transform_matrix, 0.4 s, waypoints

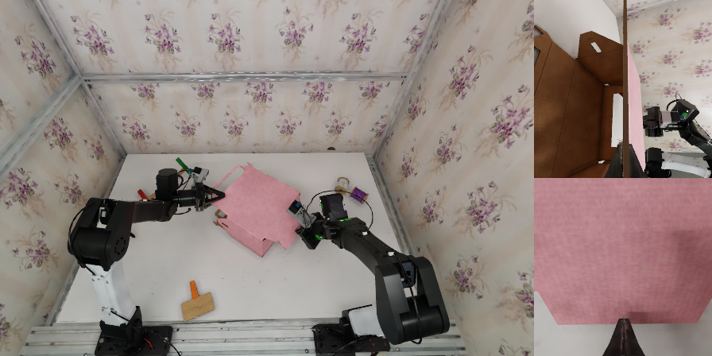R 298 -174 89, 39 52 -76, 80 -60 -1, 0. L 413 87 136, 22 -95 -20, -17 -24 96, 3. Camera -141 -57 885, 65 -1 -76, -1 -100 1
right matrix: 0.464 0.798 0.385 0.298 0.608 -0.603 0.518 -0.174 0.645 -0.006 -0.764 0.089; gripper: 0.000
left matrix: 0.959 -0.173 0.223 0.413 0.179 -0.241 -0.954 0.087 0.219 0.955 -0.200 0.136; gripper: 0.003

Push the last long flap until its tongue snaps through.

right matrix: 0.425 0.808 0.407 0.275 0.572 -0.589 0.571 -0.152 0.701 -0.010 -0.713 0.078
left matrix: 0.971 -0.108 0.213 0.407 0.178 -0.269 -0.946 0.089 0.160 0.957 -0.242 0.115; gripper: 0.000
